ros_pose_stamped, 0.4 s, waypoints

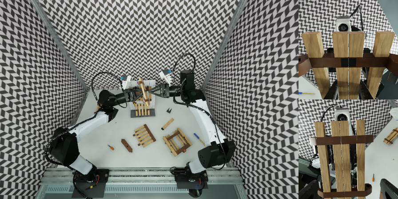R 323 -71 418, 10 98 -15, 60 -17 -78, 83. L 324 -24 422, 12 -95 29, -62 16 77, 25. Camera -113 -59 887, 63 1 -77, 0 -100 -1
right_pose: {position: {x: 0.3230, y: -0.0709, z: 0.4177}, orientation: {x: -0.727, y: -0.210, z: -0.242, w: 0.607}}
right_gripper: {position: 0.0826}
left_pose: {position: {x: 0.3245, y: -0.0243, z: 0.4217}, orientation: {x: 0.577, y: -0.152, z: 0.299, w: 0.745}}
left_gripper: {position: 0.0248}

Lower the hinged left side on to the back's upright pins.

right_pose: {position: {x: 0.3161, y: -0.0722, z: 0.4251}, orientation: {x: -0.721, y: -0.219, z: -0.246, w: 0.610}}
right_gripper: {position: 0.0830}
left_pose: {position: {x: 0.3245, y: -0.0243, z: 0.4217}, orientation: {x: 0.576, y: -0.152, z: 0.300, w: 0.745}}
left_gripper: {position: 0.0000}
